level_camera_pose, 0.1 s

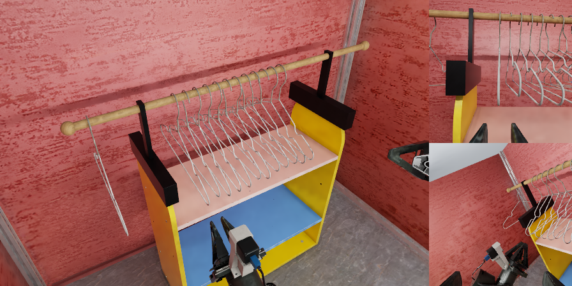R 299 323 403, -98 -17 11, 2 47 88, 70. L -8 483 412, -40 -44 80, 90 -3 43, 21. Camera 952, -2 57 82, 100 3 0
R575581351402483511502547588070 L498621353460456580590497543021

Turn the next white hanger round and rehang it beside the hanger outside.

L498618352460454579590497544021
